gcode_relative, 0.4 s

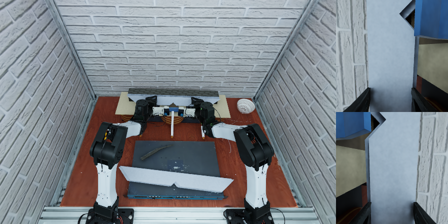R 555 -87 147, 93 28 -25, 26 0 97, 59. L 563 131 148, 91 -33 -24, -25 1 -97, 59. Camera -118 64 890, 63 -1 -78, 0 -100 1

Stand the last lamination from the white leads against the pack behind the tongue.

T1 G91 G1 X-0.5 Y-0.8 Z0.1 A0.0 B0.0 C-0.3 S41.7
T2 G91 G1 X-0.6 Y0.0 Z0.3 A0.0 B0.0 C0.0 S42.2
